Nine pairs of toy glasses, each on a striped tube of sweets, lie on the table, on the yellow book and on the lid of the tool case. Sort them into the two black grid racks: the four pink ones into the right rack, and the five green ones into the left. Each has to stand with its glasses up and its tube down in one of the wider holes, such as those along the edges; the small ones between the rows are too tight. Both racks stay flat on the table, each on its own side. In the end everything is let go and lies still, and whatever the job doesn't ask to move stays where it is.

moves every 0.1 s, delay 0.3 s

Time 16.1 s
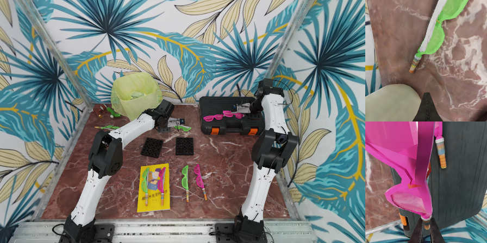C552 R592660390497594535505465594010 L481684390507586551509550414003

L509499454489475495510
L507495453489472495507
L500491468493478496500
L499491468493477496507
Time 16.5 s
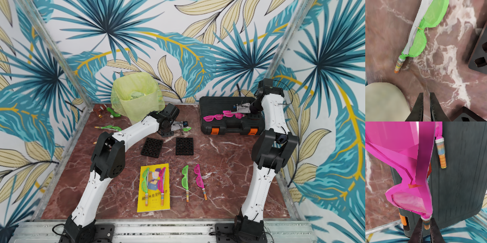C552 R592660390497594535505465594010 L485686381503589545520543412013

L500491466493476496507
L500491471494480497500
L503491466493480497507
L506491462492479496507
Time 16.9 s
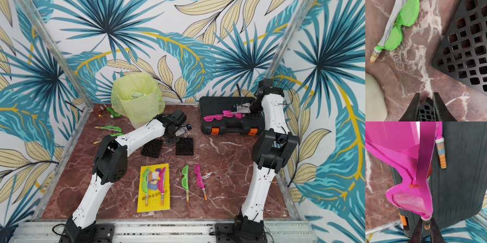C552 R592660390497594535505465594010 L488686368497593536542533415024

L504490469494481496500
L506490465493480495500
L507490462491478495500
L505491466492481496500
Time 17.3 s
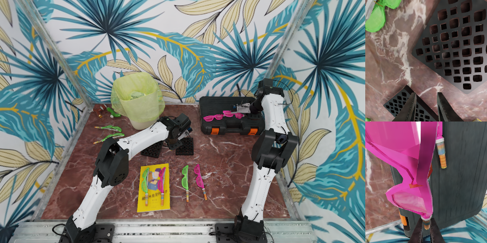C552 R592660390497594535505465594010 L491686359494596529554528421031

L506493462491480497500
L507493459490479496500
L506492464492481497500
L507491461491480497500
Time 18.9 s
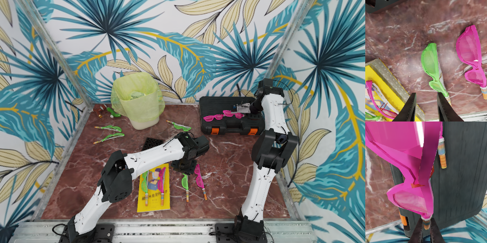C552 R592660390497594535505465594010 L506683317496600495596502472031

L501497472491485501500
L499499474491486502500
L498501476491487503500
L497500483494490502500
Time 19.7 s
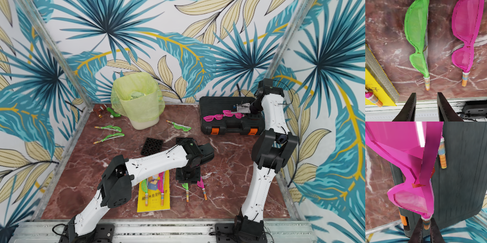C552 R592660390497594535505465594010 L511682305500599483600499496031

L497505490497496501500
L496506490497497502500
L495504491497497502500
L495500493497498501500
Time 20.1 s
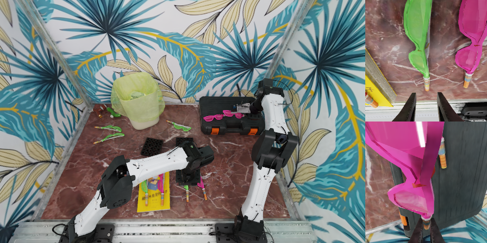C552 R592660390497594535505465594010 L511685303501598482600499500031

L494500494497498502500
L493500494497499502500
L493499495498499502500
L493499495498499502500
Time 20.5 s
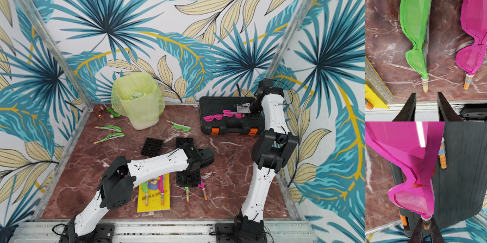C552 R592660390497594535505465594010 L512686302501598481600499501031

L494499496
L496498497
L497499498
L496500498
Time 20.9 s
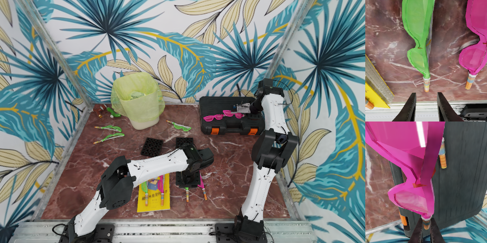C552 R592660390497594535505465594010 L511686301501598480600500501031

L497500499
L498500499
hold
hold
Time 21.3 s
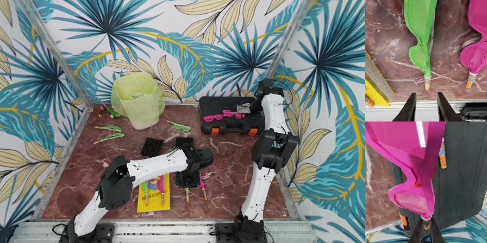C552 R592660390497594535505465594010 L510686301500598479600500502031

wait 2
L503508497
L505514494
L505516493
L505517495
L505518497
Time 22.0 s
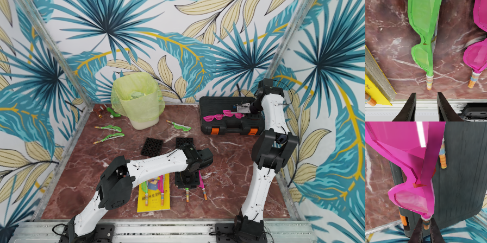C552 R592660390497594535505465594010 L510686300499598479600501502031

L505517499
L504517499
L504517499
L503517499
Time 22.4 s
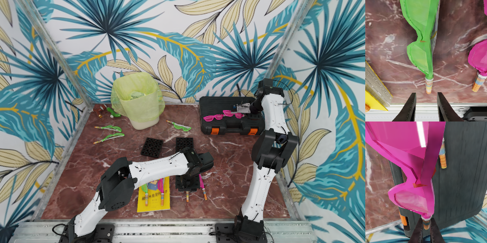C552 R592660390497594535505465594010 L510689298499598479600501502031

L502516499
L502516499
L501517498
L502517498
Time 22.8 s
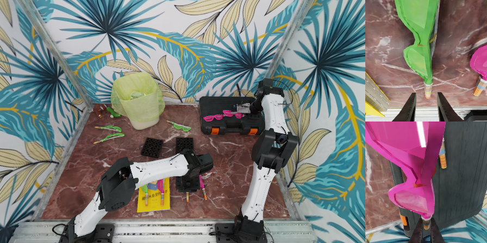C552 R592660390497594535505465594010 L511691298500598479600500502031

L502515498
L501514498
L500514498
L500514498
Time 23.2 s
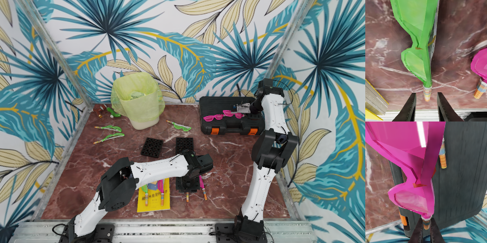C552 R592660390497594535505465594010 L511692298501598480600499502031

L500513499
L500512499
L499511499
L498509498
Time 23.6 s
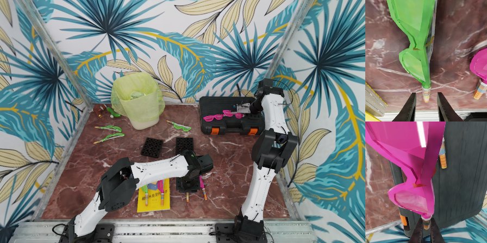C552 R592660390497594535505465594010 L511693298501598480600499502031

L499505499
hold
hold
hold
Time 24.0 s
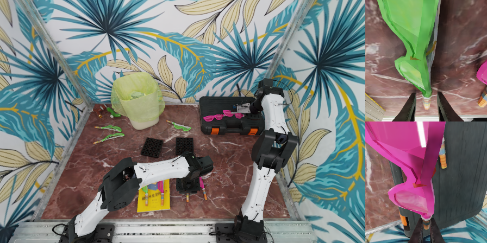C552 R592660390497594535505465594010 L511696298500598479600500502031

L501499500500499500468
L501499500500499500468
L500499501500499500489
L500499501500500500491
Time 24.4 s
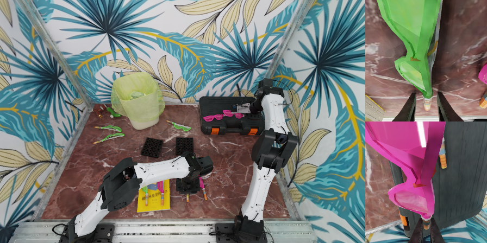C552 R592660390497594535505465594010 L511696298500598479600500502021

L500499501500500500491
L500499500500500500491
R491495497501502504491 L503485503502500496491
R482489494502503507491 L506471505504500493491
R472484491503504512491 L505460516508502488491
R465474489506505515491 L504450526511504483491
R464464492509504514491 L503450529512504482491
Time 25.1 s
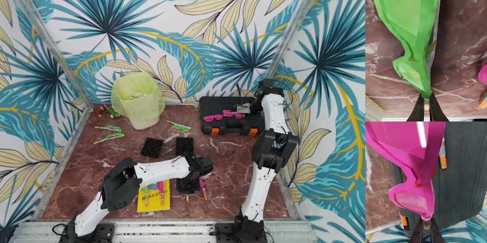C552 R591662390496594533507467594010 L511696298500598479600500502009

R459460494510504515491 L499456537514506482491
R457464494510505517491 L494465543516507483491
R462472494508505516491 L493475538515507487491
R460477493508505517491 L493474541517508486491
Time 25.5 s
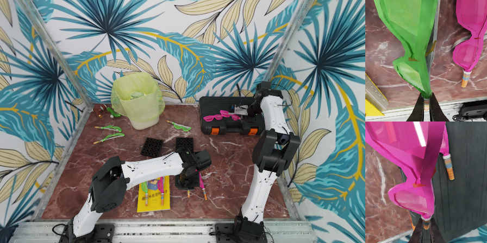C552 R583659386486593535515467593010 L512684303514598486599486499009

R459477495509505518491 L494471545519509484491
R463478495509504516491 L494472540518509485491
R460478497510504517491 L492471545520509484491
R457481497511505518491 L492471547522509483491
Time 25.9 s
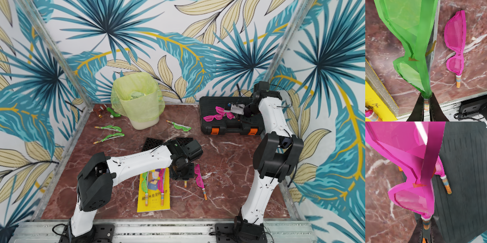C552 R575657383476590537523468592010 L509681311521598493597479493009

R462483497510504516491 L494475540519508485491
R459485498511504518491 L493473543521508483491
R458486500512504519491 L494472546523510482491
R465486499511503516491 L495474538520509484491
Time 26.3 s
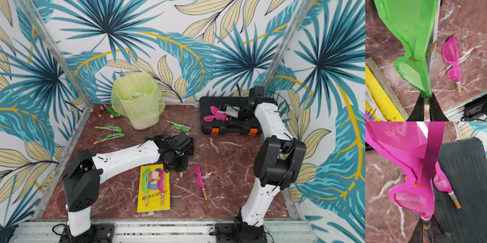C552 R563658379465584541533470590010 L503678323532595505594469484009

R461487500511503518491 L496472542522509482491
R459487501513503519491 L496471543524510481491
R465487499511503517491 L497473535521508483491
R461486500512502518491 L496470540523508482491
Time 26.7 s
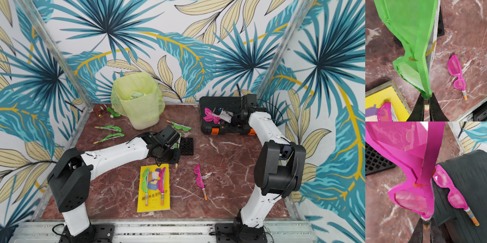C552 R553661377455577546541472587010 L498677333542590515589463474009

R460485503513503520491 L496469542526509480491
R466483501512502517491 L498469535523508483491
R463483500511502519491 L494468538525507482491
R460480500512502520491 L494466540527508481491
